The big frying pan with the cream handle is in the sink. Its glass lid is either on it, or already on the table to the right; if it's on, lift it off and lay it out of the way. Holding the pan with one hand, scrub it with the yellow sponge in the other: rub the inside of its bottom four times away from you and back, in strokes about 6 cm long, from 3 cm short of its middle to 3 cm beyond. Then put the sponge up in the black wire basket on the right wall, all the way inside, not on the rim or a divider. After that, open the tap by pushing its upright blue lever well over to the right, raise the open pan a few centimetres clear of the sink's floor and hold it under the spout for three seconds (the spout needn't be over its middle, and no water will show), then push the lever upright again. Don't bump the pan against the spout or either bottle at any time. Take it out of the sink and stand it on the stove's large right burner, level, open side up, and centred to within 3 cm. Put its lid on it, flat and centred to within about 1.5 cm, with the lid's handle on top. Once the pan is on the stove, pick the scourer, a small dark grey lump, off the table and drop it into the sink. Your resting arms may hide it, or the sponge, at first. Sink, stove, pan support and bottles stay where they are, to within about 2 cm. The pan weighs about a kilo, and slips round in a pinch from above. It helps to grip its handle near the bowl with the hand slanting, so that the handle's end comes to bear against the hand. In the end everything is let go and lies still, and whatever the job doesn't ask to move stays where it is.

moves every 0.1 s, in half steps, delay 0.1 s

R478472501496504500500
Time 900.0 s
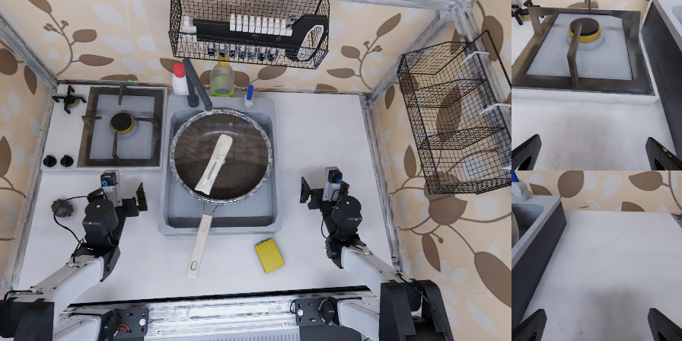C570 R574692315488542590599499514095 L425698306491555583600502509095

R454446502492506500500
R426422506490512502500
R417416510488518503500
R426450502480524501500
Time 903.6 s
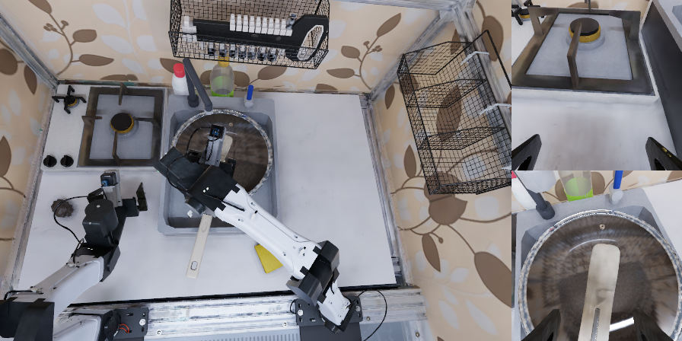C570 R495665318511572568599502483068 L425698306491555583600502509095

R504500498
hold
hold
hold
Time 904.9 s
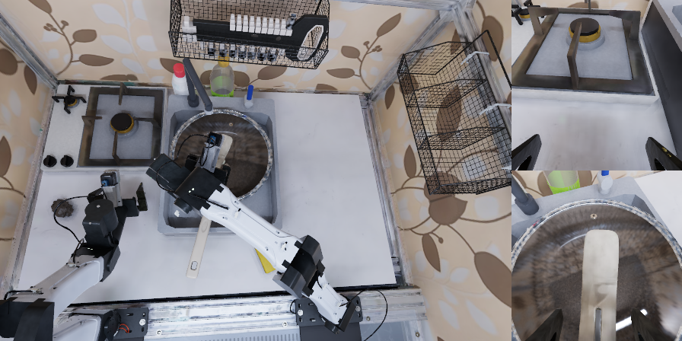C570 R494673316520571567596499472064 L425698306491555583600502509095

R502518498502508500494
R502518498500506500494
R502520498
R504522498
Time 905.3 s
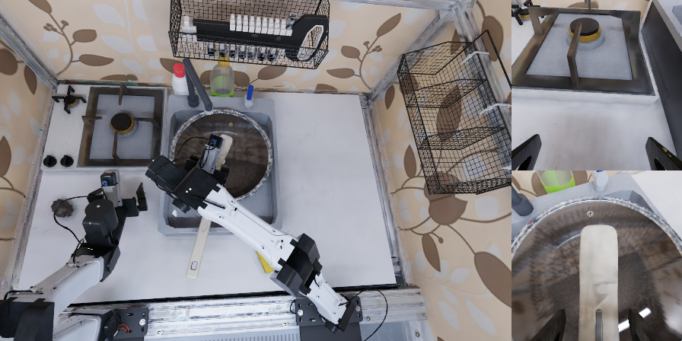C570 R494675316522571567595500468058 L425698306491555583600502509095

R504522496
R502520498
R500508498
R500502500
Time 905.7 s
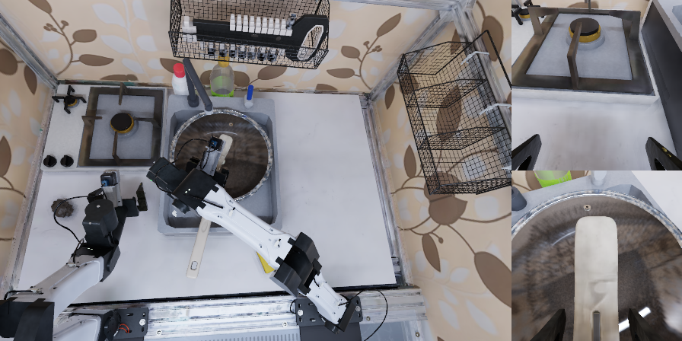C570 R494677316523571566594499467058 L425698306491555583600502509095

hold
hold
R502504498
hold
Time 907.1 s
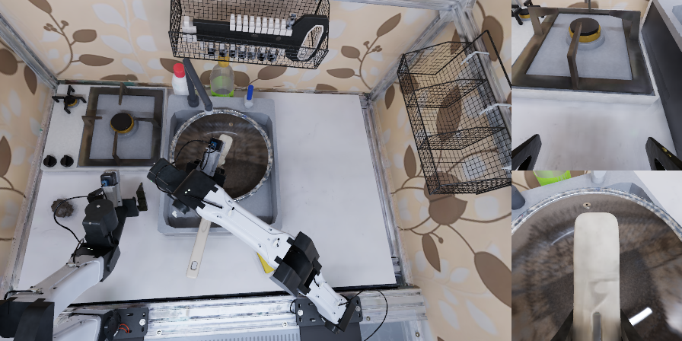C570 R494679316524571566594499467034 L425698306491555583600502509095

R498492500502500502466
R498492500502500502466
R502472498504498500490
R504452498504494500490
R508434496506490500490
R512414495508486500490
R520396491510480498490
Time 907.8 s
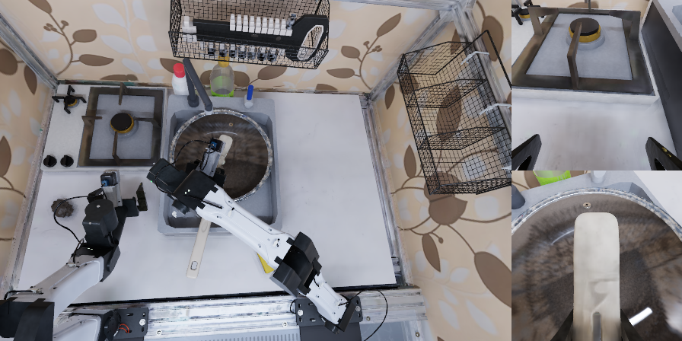C570 R495678315523572565595498468034 L425698306491555583600502509095

R531382489512476499490
R550378494518476503490
R562374505524476509490
R573382514525480513490
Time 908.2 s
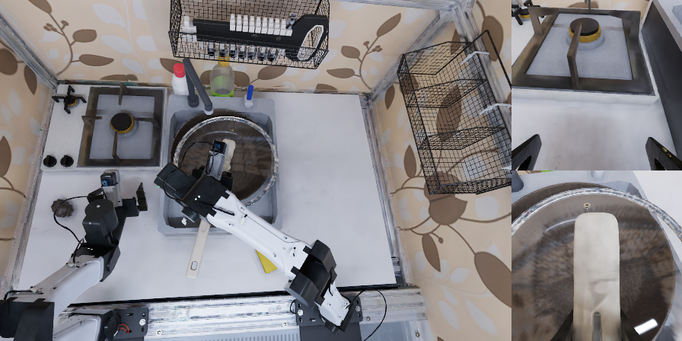C570 R500674310520575563597491479034 L425698306491555583600502509095

R579392522527482515490
R570406533529486515490
R570418533529488515490
R564422533529486517490
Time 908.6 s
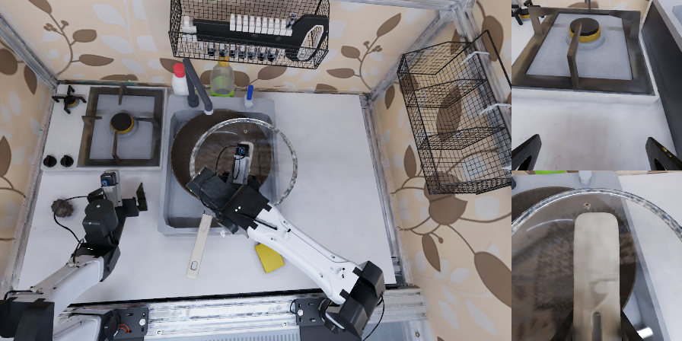C570 R516668307515576564599490489034 L425698306491555583600502509095

R557424531529486519490
R560422537529486519490
R562420547531488520490
R556422551531488520490
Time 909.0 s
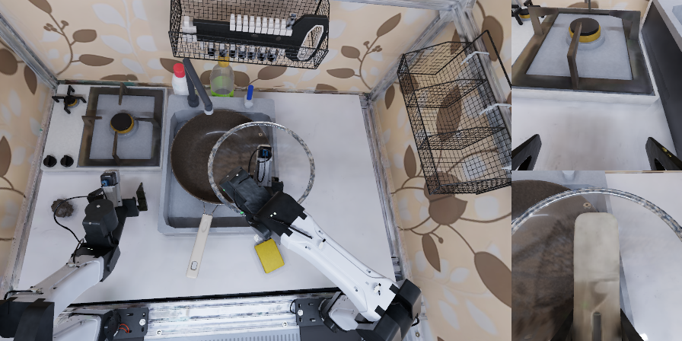C570 R528668306511577563599491494034 L425698306491555583600502509095

R559428555531488520490
R559430557533488520490
R555432559533488520490
R555430563535488520490
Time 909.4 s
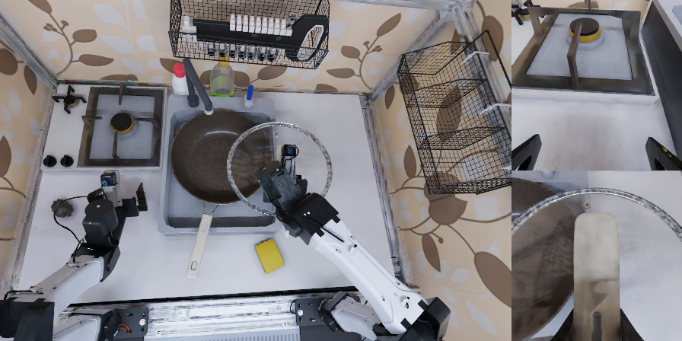C570 R542668307509579561600491496034 L425698306491555583600502509095

R553426567537486520490
R549424568539484520490
R553422569541484518490
R555424571541482516490
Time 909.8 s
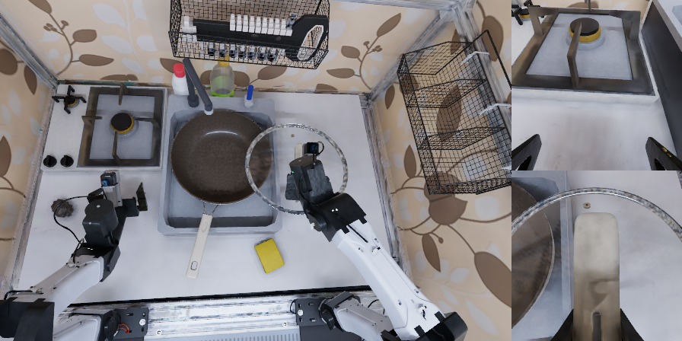C570 R556670310507581559600493498034 L425698306491555583600502509095

R553424571541482516490
R555422573541482514490
R555422573543480512490
R553420573545478512490
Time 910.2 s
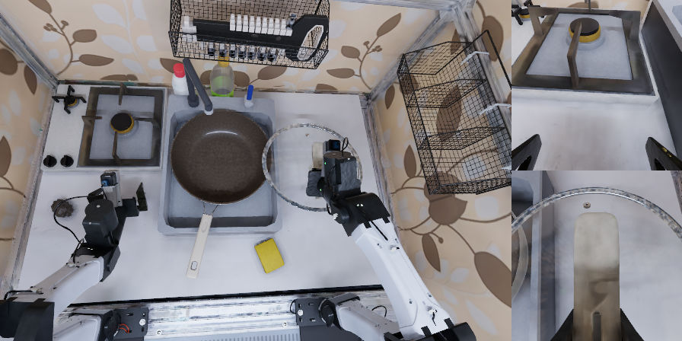C570 R569672312504582557600496498034 L425698306491555583600502509095

R554422575548478510490
R556422581550476510490
R544420582552476508490
R540440586550476506490
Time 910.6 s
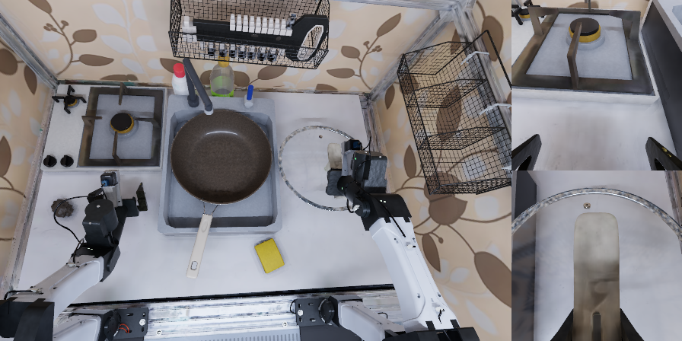C570 R582674313501583555600500499034 L425698306491555583600502509095

R536462590550476504490
R518464585548476504490
R510480581546480502490
R504486580548480502490
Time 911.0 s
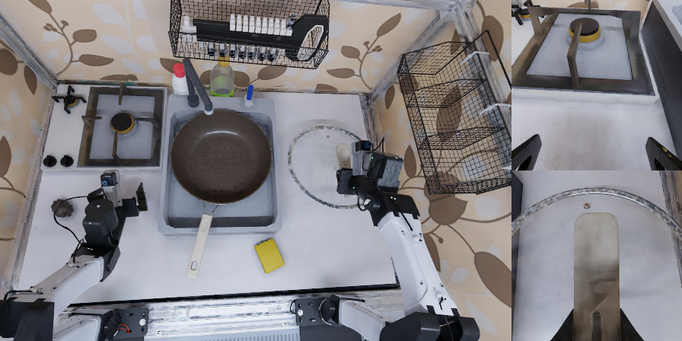C570 R590681315499584554600501501034 L425698306491555583600502509095

R500474584552482502490
R504482584552484502490
R504488584554486503490
R502474586556486503490
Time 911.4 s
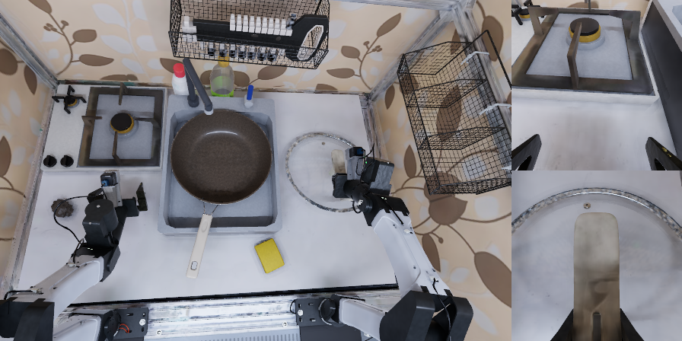C570 R591691315497584553600502503034 L425698306491555583600502509095

R500478586554486503490
R498482578550486502490
R497486570546486502490
R495490560540486502490
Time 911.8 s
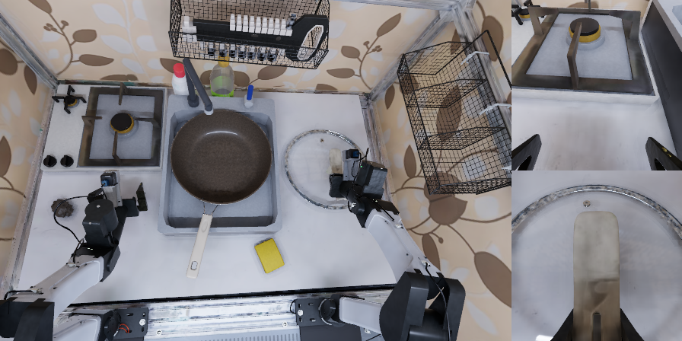C570 R592697319497580560600501504034 L425698306491555583600502509095

R496490552536486502490
R496490546532486504490
R494490540530488503490
R494482538528488503490
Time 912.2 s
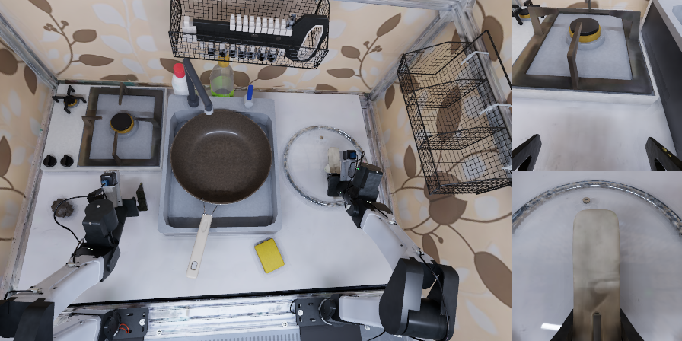C570 R592702322497577564600500505035 L425698306491555583600502509095

R492482534526488503490
R494484534524488503490
R492488532524488503490
R493492530524488503490
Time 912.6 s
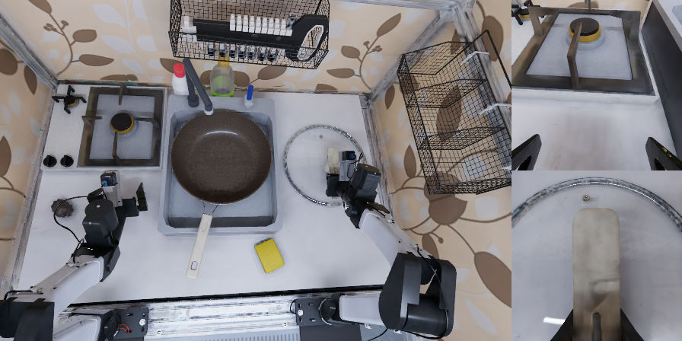C570 R592703322497576565600500505035 L425698306491555583600502509095

R493494528522488505490
R493494526522488505490
R493494522518488505490
R493494518516490505490
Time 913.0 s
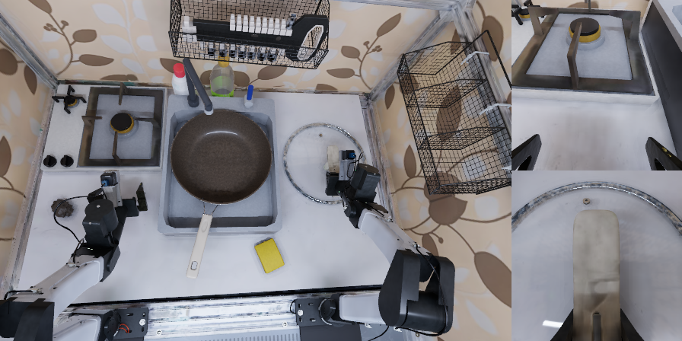C570 R592703324497574567600500505035 L425698306491555583600502509095

R493494518516490505490
R493494518516490505490
R493494516514490503490
R491494512512490503490
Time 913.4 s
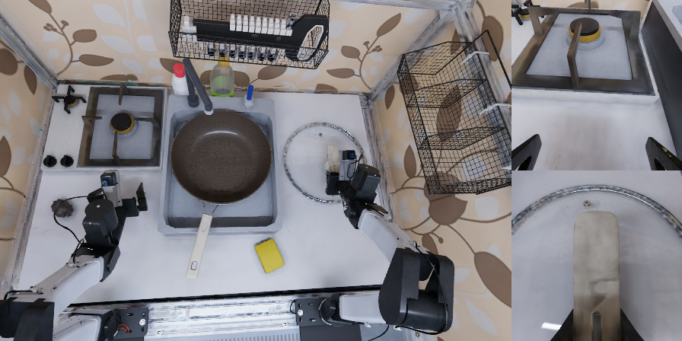C570 R592703325496572569600500506035 L425698306491555583600502509095

R492494510508492502490
R492494508506494502490
R492494508506496502490
R494494508506496502490
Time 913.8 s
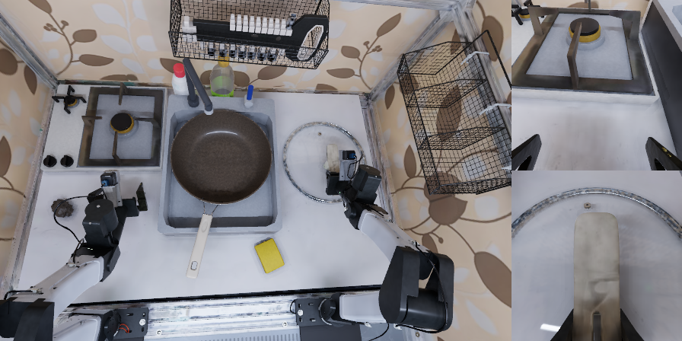C570 R592703325494571570600500509034 L425698306491555583600502509095

R494494508506498502490
R494496508506498502490
R496496506
R496496506
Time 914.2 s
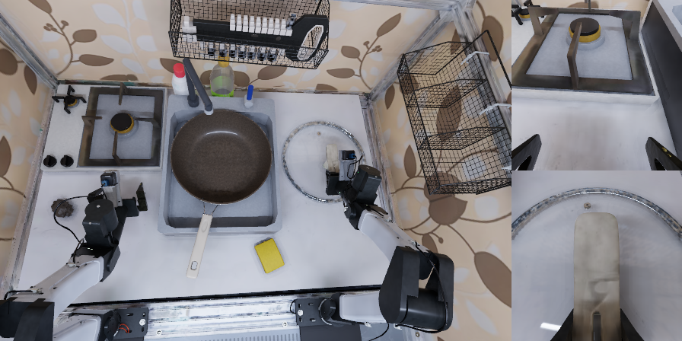C570 R592703325493570571600500510034 L425698306491555583600502509095

R496496504
R496498504
R496498504
R498498504
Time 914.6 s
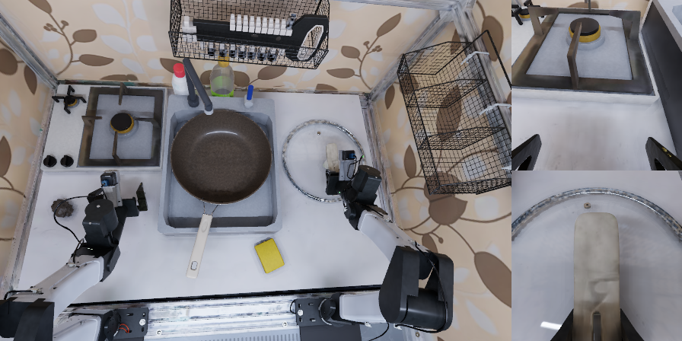C570 R592702326493570571599500510034 L425698306491555583600502509095

R498498502
R496498502
R498498502
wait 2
R498502502498500502490
R498504502494500502490
R500504502494500502538
R500504502494500502538
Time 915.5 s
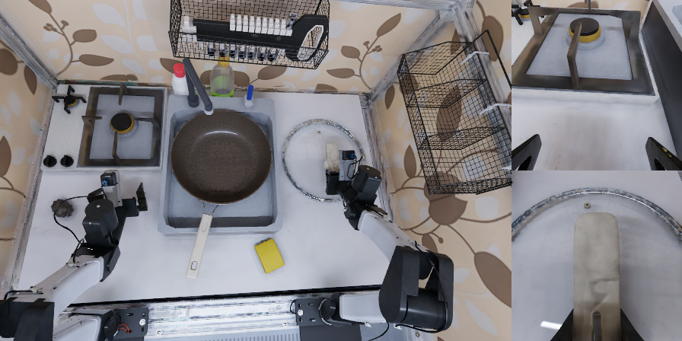C570 R591702326492569572599500510039 L425698306491555583600502509095

R502504500494502502532
R506502494490504498500
R510502490490506496500
R511508486488506495500
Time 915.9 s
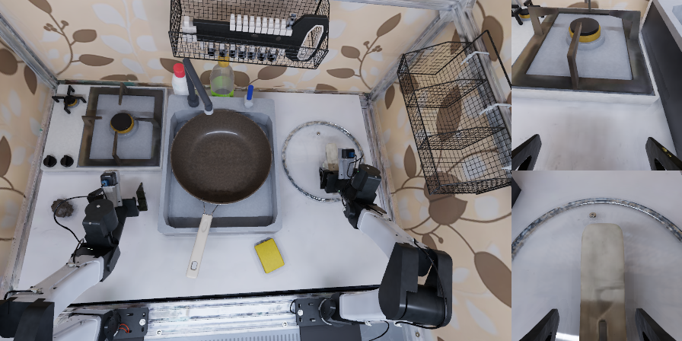C570 R590702328489567574599502512071 L425698306491555583600502509095

R511514481486506495500
R508476454486502495500
R505434432490500498500
R500406408492496498500
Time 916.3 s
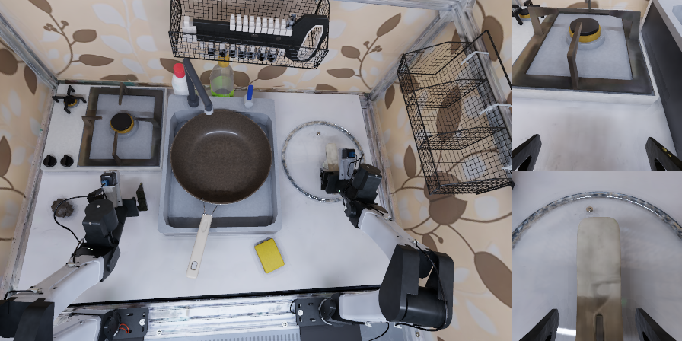C570 R591698325492570571599502510071 L425699306491555583600502509095

R497412388490492498500
R484466375480486499500
R472512371470484501500
R466532376468482500500
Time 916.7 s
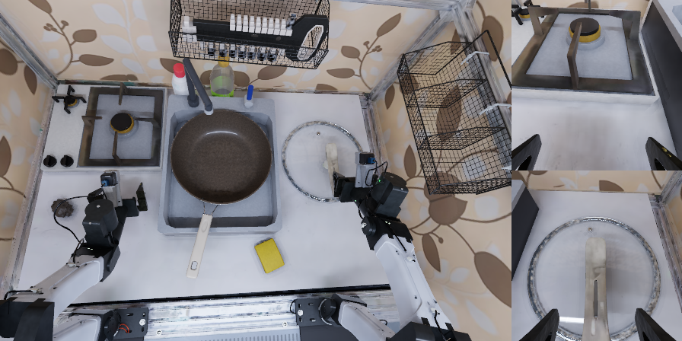C570 R591679312493567574599498512071 L425699306491555583600502509095

R459536384470482501500
R453530388476482501500
R447532393478482501500
R439538399478482501500
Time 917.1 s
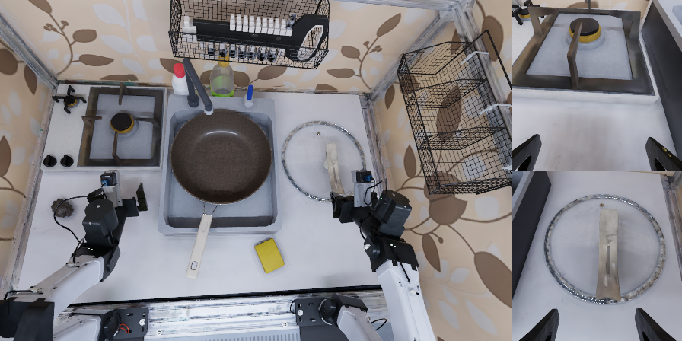C570 R588679299490572569599498516071 L425699306491555583600502509095

R430542405478482501500
R432546405478486499500
R455542426482494499500
R461542430482498499500
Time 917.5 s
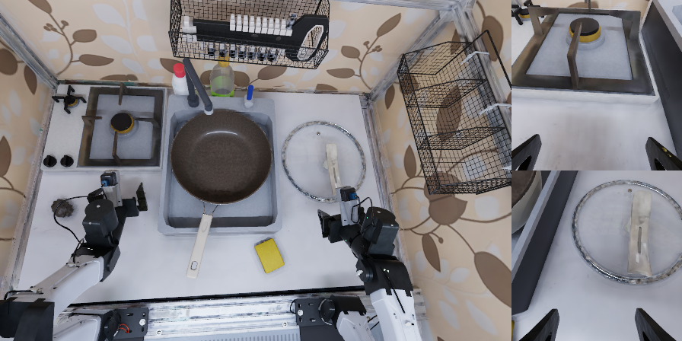C570 R577680288483574565596499527071 L425699306491555583600502509095

R459546430482500499500
R446548419482496497500
R463542434484500497500
R471540437482504497500
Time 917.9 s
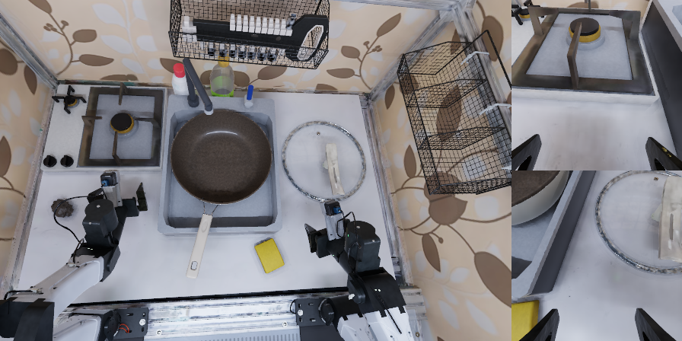C570 R565683277478576561594500534071 L425699306491555583600502509095

R469540434482504495500
R456546424480500493500
R473542439484504493500
R483538443486510491507
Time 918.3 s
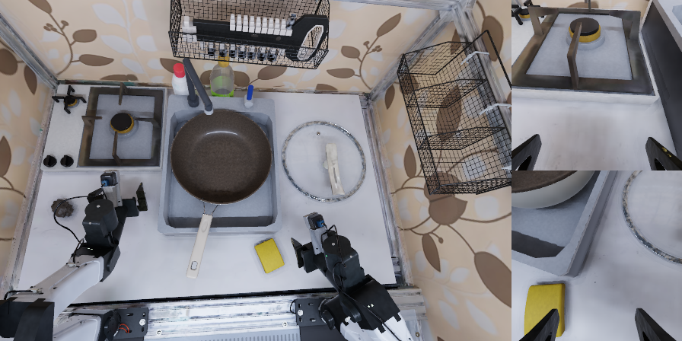C570 R555685268473579556591502541071 L425699306491555583600502509095

R481534445486510491507
R467534436486504491500
R482530453488508491500
R490520465492512492508
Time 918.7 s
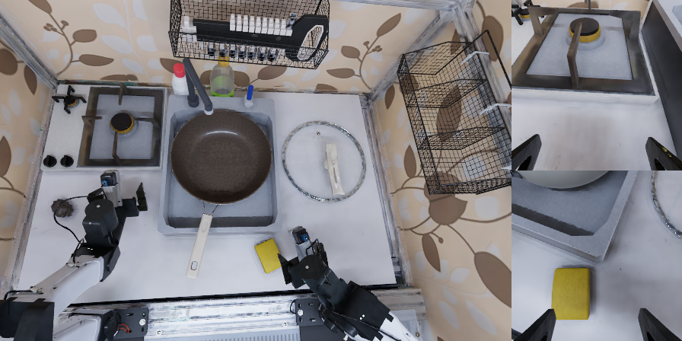C570 R549687260472582551590503544078 L425699306491555583600502509095

R491512474494512492508
R487506475496506494500
R489502479498506494500
R495502486500506496500
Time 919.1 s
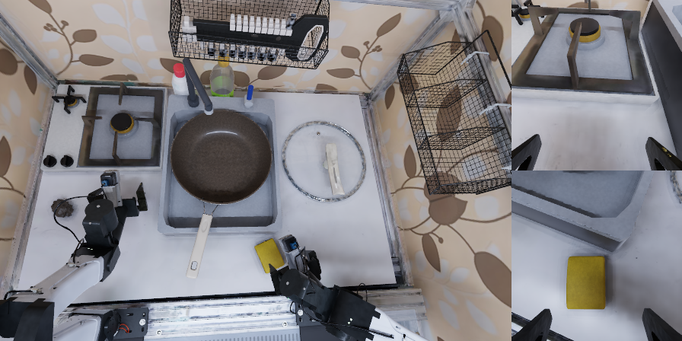C570 R544690255474585547590503544085 L425699306491555583600502509095

R497502488500504494500
R500500492500504494500
R500502492500502494500
R498502490500502494500
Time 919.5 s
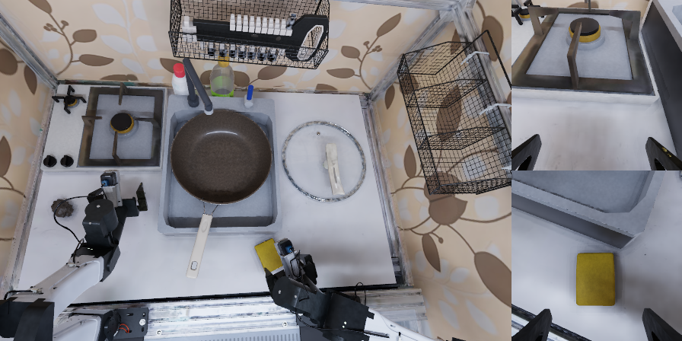C570 R541690253474585546590504543085 L425699306491555583600502509095

R498502490500500494500
R502502494502502494500
R508500498502502494500
R512500501502502494500
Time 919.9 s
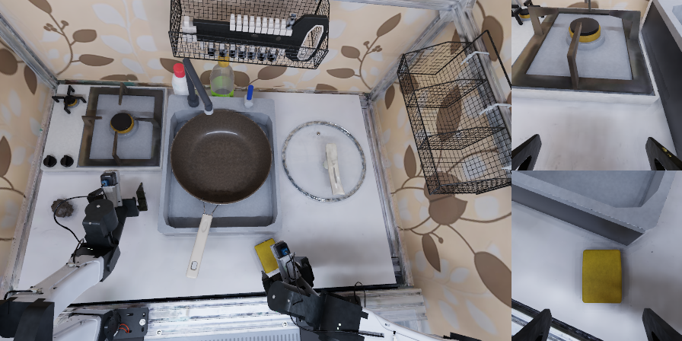C570 R540690251474586544590504544085 L425699306491555583600502509095

R512500503502502492500
R512502503502502492500
R512502503502502492500
R512502501502500494500
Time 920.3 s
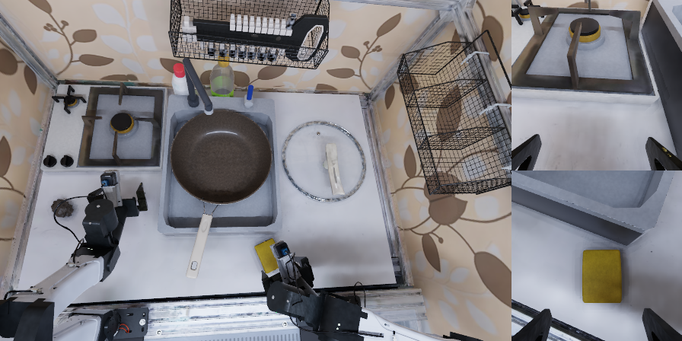C570 R540690251475586545590503543085 L425699306491555583600502509095

R508502500
R504500500
hold
hold
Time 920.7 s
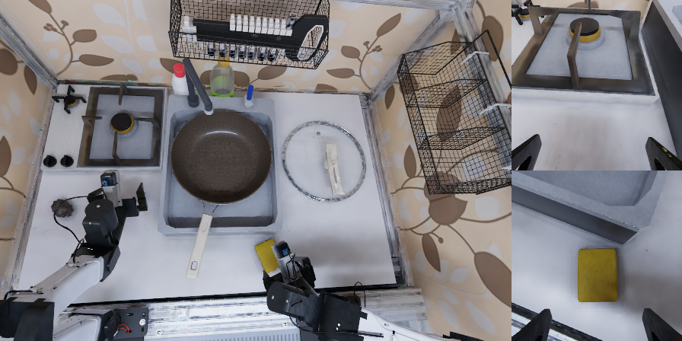C570 R541690251477586545590501543085 L425699306491555583600502509095

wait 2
R493526514
R487552529
R487552525
R483560527
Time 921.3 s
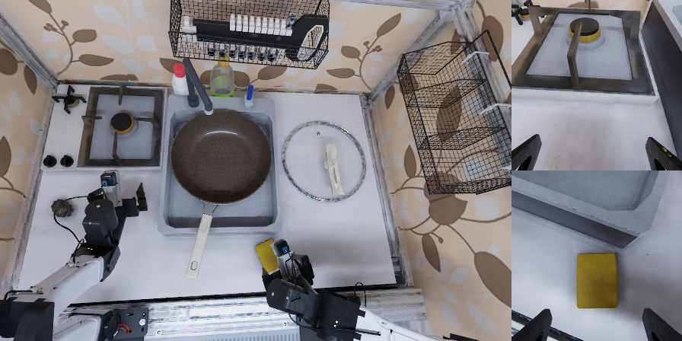C570 R541695254480586547591499541085 L425699306491555583600502509095

R475554527498494506500
R477550527500496508500
R477548523500496506500
R475540519500494508500
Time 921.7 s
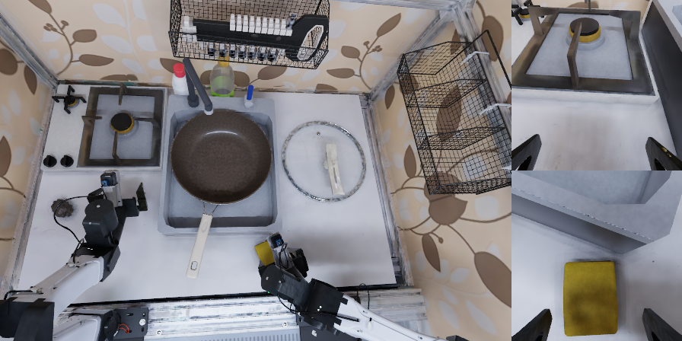C570 R539702258480586547591498542085 L425699306491555583600502509095

R479536517498496508500
R483532513498496506500
R486524507498496506500
R490524506498496504500
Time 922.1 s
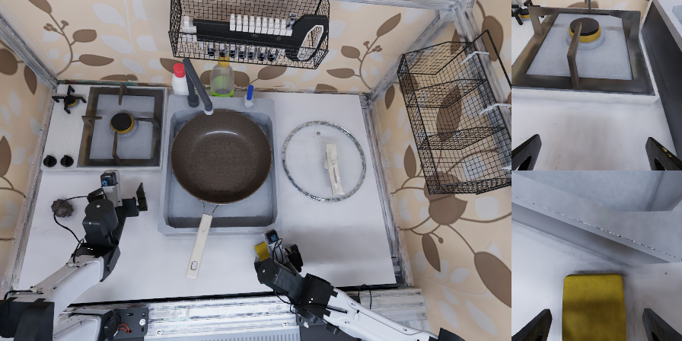C570 R537705261479586547591499542085 L425699306491555583600502509095

R494526504496496504500
R496530504
R498530504
R496528504
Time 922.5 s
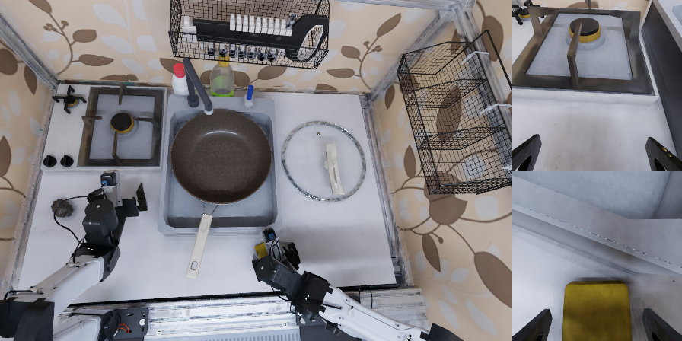C570 R536707262478585547591499542085 L425699306491555583600502509095

R498524502
R498520498
R500516496
R502516494
